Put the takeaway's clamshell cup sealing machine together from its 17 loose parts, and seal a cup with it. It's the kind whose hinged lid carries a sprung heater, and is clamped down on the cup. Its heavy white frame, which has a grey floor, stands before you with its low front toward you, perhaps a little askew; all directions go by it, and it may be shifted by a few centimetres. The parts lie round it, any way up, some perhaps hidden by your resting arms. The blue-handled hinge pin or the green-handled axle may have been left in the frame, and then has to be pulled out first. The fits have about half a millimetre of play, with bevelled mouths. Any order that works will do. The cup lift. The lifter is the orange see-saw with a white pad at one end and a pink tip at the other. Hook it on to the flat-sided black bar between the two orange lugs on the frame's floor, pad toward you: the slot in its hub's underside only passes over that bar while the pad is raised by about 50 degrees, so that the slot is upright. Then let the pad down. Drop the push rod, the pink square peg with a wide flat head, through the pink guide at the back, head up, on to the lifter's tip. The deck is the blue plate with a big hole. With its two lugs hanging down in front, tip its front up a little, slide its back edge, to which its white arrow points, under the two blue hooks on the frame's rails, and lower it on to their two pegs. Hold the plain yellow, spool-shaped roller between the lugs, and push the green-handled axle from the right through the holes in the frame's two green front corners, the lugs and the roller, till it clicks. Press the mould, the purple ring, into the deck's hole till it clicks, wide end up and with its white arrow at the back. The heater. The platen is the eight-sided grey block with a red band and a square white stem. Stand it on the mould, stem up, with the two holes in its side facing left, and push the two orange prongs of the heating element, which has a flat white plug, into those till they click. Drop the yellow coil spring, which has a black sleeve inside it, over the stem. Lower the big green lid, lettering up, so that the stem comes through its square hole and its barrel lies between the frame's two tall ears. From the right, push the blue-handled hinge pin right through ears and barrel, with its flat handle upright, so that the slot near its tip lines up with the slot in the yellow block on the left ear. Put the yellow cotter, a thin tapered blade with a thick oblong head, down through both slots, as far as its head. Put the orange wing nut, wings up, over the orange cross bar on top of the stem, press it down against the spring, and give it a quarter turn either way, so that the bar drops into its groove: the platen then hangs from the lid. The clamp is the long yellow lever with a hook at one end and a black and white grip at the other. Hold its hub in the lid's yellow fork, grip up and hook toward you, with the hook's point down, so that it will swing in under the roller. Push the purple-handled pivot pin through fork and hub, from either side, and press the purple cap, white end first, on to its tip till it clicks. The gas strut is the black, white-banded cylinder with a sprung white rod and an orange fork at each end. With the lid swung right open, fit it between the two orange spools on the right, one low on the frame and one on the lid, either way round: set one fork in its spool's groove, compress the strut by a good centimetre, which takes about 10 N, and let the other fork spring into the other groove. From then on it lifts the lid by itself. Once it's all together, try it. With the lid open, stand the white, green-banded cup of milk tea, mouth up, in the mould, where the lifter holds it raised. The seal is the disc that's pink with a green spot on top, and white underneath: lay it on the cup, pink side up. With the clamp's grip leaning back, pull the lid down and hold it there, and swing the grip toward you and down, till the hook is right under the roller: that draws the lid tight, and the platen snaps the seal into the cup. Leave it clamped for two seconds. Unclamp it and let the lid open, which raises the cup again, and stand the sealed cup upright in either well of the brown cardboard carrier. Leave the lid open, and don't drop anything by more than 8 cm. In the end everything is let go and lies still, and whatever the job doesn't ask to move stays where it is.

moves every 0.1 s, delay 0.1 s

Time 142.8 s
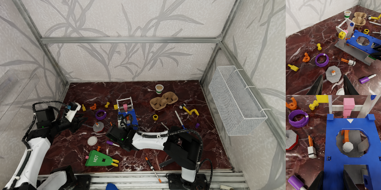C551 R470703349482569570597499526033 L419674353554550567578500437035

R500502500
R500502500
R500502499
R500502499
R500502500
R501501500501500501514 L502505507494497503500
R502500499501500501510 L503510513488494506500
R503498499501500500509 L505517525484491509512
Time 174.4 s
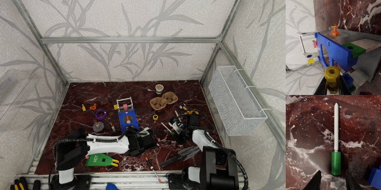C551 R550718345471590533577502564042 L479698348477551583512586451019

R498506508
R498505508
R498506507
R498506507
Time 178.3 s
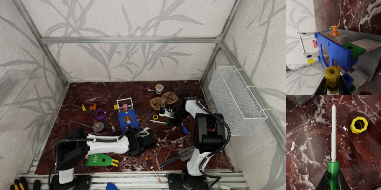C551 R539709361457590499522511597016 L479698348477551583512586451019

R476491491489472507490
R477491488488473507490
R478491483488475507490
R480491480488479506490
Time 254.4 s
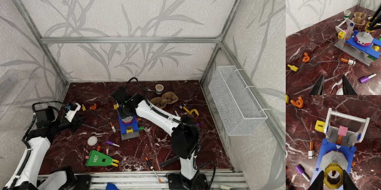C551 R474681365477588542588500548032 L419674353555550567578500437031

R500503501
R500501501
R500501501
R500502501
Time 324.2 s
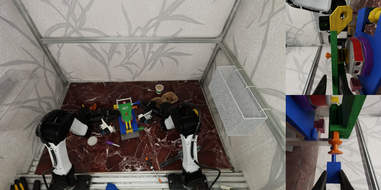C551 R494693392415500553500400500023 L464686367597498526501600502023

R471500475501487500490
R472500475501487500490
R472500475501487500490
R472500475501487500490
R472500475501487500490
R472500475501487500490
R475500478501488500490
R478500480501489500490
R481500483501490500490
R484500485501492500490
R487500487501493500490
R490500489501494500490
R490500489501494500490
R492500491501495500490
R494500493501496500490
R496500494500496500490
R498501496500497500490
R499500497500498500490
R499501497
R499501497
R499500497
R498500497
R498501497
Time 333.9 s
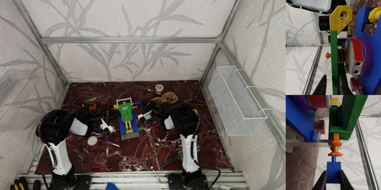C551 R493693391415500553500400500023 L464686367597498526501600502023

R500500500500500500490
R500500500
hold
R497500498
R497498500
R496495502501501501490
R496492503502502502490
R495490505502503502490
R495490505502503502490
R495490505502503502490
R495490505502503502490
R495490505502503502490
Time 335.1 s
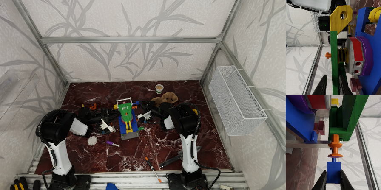C551 R493693391415500553500400500024 L464686367597498526501600502023

R497490505502503502490
R499490505502502502490
R498490505502502502490
R498490505502502502490
R501491504502502502490
R500500500500500500490
hold
R501500500
hold
R502500500500500500520
R502501500500501500520
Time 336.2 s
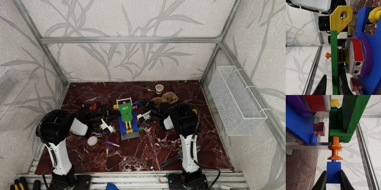C551 R492693391415500553500400500024 L464686367597498526501600502023

R503501501499501500518
R507502503
R509502504
R510503504
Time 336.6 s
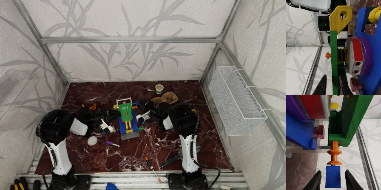C551 R490693390414500552500400500043 L464686367597498526501600502023

R514503501
R518503498
R520503496
R519505496
R518506496
R517507495
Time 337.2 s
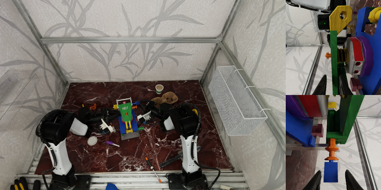C551 R492692390415499553501400500043 L464686367597498526501600502023

R518507493
R519506493
R518506493
R515505495
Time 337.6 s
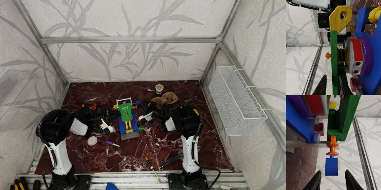C551 R494692388415499553501400500043 L464686367597498526501600502023

R512506496
R511507497
R511508498
R511508498
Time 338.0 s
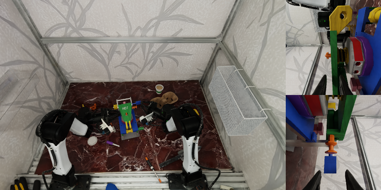C551 R496691388415499553501400499043 L464686367597498526501600502023

R511508498
R509507499
R504504499
R501502499
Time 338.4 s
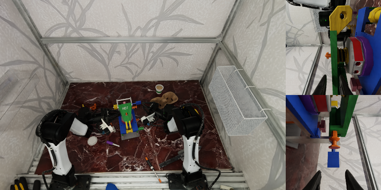C551 R498693388416500554500400501043 L464686367597498526501600502023

R500502499
hold
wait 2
R507498496499501500500 L492497498498500500500
R514496492497501501500 L485495496497499500500
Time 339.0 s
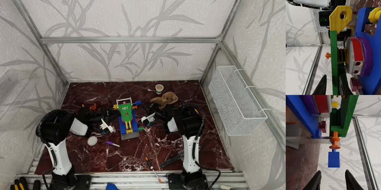C551 R498693387415500553500400501043 L464686367597498526501600502023

R518493490491504504500 L484495497489496499500
R516490491486506508500 L488493496483494498500
R514491490481508510500 L492492498479493497500
R516495490477510511500 L491495501475491497500
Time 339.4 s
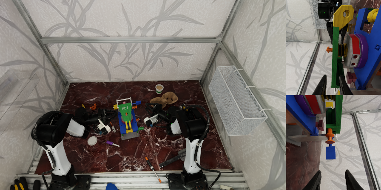C551 R503691384417501555503400506043 L460686366596500529502600495023

R521497490474511511500 L488499505473488497500
R525498491473512512500 L486502507472487497500
R527499490472513512500 L485503508472487496500
R527502487471513512500 L484505508471487496500
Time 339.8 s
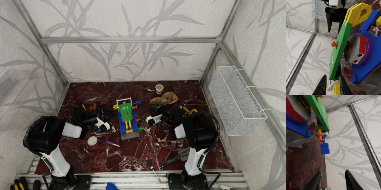C551 R509685378422503562517405526043 L457685367592506539506595471023

R528504485470512512500 L483505508471486496520
R529505484469512512500 L482505508472486496520
R529507484468511511500 L481505508472486496510
R529509482467511511500 L480506509473486496500
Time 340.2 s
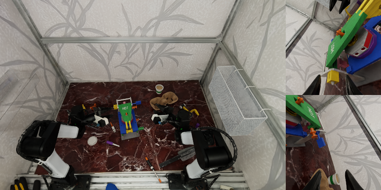C551 R517680374428507569530413540043 L452686370587513547514586451042

R528511480466511512500 L480505510473486495500
R527515477465510512500 L479502512475485495500
R526518476464509513500 L479499514476485495500
R525518475464508513500 L478498515477485496500
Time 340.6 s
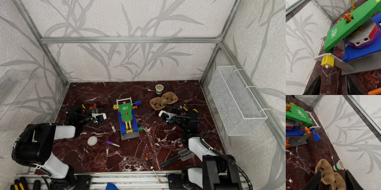C551 R529674368436515576547429553043 L445691372580525555527567430042

R522516476464508514500 L478498515477485496500
R520509477466507514500 L477499514477484496500
R517505478467507514500 L477500513478484495500
R516505478468507514500 L476500513478484496500
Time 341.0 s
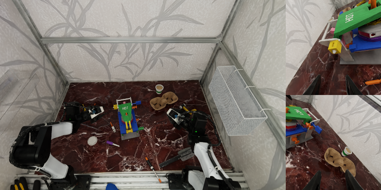C551 R537674363442527577559448562043 L439692376573535559538550423042

R512507478468506515500 L476499514479484496500
R510508479468506516500 L476498514479483496500
R505508481468507516500 L475501513478483496500
R501507484469507516500 L475504513478483496500
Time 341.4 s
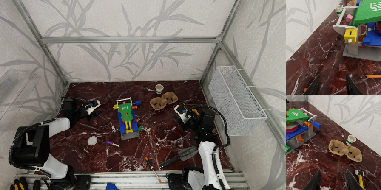C551 R544672358446540574572474565043 L431694380564546561555529421042

R498508487476504512500 L474506513477482496500
R498509490483502508500 L474509512477482497500
R497509492488501505500 L474510511477481497500
R497505495492500504500 L474509512478481497500
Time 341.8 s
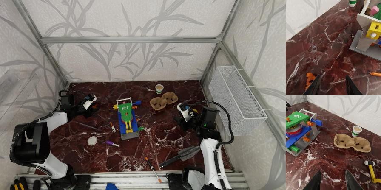C551 R545673356446548569576493564043 L423696384555558561568511428042

R498503497494499503500 L474509512478481497500
R498502498495499502500 L474508512478481498500
R498501498497499501500 L474508511479480498500
R498499498 L474508510479480499500
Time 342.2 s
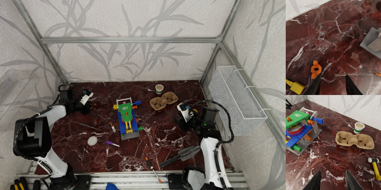C551 R545675355446550567577498564043 L415699389545569557581495441042

R498499499 L474509508479479499500
R498498500 L473509509479479499500
R499498500 L474508508479479500500
L474508507479479500500
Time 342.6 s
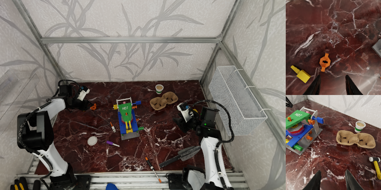C551 R545675355445551566577499564043 L407701393536579550590484460042

L475508506479478501500
L475509504479478501500
L476510503479477502500
L477510502479477502500
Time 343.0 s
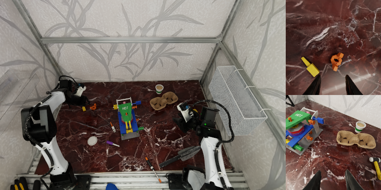C551 R545675355445551566577499564043 L400704397526588541596480483042

L478509500479477503500
L479509499479477504500
L480509497480477505500
L483508495481479505500
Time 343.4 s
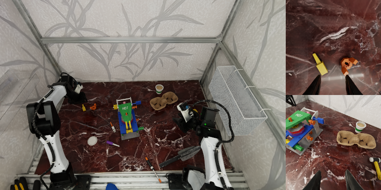C551 R544675355445551566577499564043 L394706400516594529598481507042

L488507492484483504500
L492506491485485504500
L494506491485485504500
L495505493485486504500
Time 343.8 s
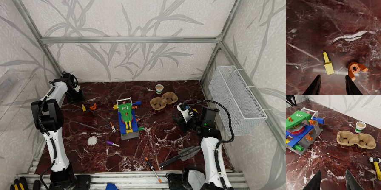C551 R544674355445551566577499564043 L390708401509598518596486526042

L495507492484484505500
L498509489483483506500
L500508487484486506500
L502506485487491504500
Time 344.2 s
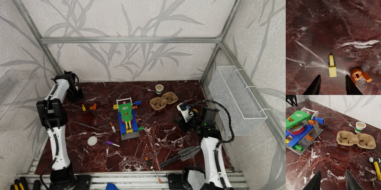C551 R544674355445551566577499564043 L387710403503600509591493542042

L502502485490495503500
L502500487493497502500
L502499491495499502500
L502500493496500502500
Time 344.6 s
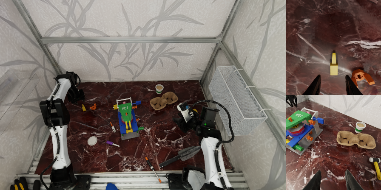C551 R544674355445551566577499564043 L387711401501600503588498547042

L502500495
L502501497
L501501498
hold
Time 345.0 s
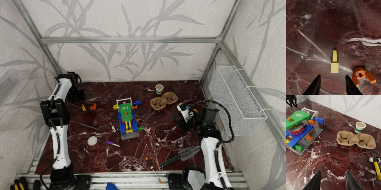C551 R544674355445551566577499564043 L388711400500600500588501547042

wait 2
L501509500
L502516500
L503521499500500499500
L503515501
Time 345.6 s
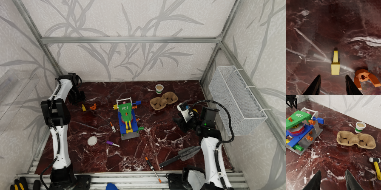C551 R544674355445551566577499564043 L388714398500600497588502547042

L502510504503500499500
L502508505504500499500
L502507504503500499500
L503506503503501499500
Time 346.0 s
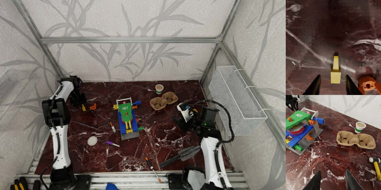C551 R544674355445551566577499564043 L388719398500600497588502547042

L502504504503500499500
L503506502
L502505503
L503504502
